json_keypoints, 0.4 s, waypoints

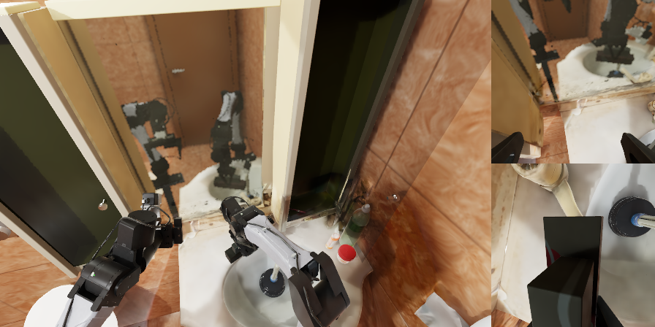R 294 -61 121, 21 -1 -98, -81 -56 -17, 34. L 280 176 317, 84 1 -54, 0 -100 -1, 92. Camera -69 -60 895, 71 -1 -71, -3 -100 -1
{"right": {"points": [268.5, -59.5, 238.1, 315.8, -46.1, 125.4, 271.7, -76.3, 116.3]}, "left": {"points": [178.9, 174.8, 381.9, 279.6, 119.9, 315.7, 279.4, 231.9, 317.3]}}

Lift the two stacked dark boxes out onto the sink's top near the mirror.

{"right": {"points": [289.5, -4.9, 200.6, 336.8, 4.8, 88.0, 296.8, -22.2, 79.6]}, "left": {"points": [178.8, 174.8, 382.0, 279.7, 119.9, 315.9, 279.4, 231.9, 317.5]}}
